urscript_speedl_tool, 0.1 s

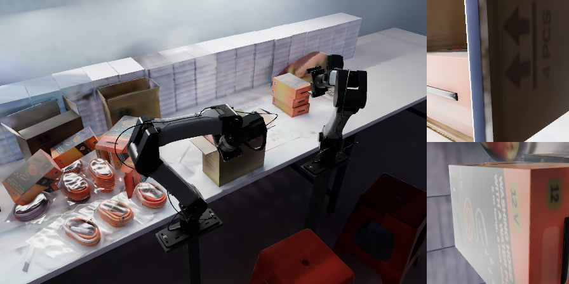R 438 692 1455, -31 47 83, 24 88 -41, 83. L 31 686 941, -15 70 70, 37 69 -62, 2. Camera 884, 0 58 82, 100 0 0

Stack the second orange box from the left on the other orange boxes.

speedl(in_tool([-0.199, -0.117, -0.114, -0.35, -0.61, -0.36]), a=5) # right
rq_move(16) # right
speedl(in_tool([0.000, 0.000, 0.000, 0.00, 0.00, 0.00]), a=5) # left
rq_move(255) # left
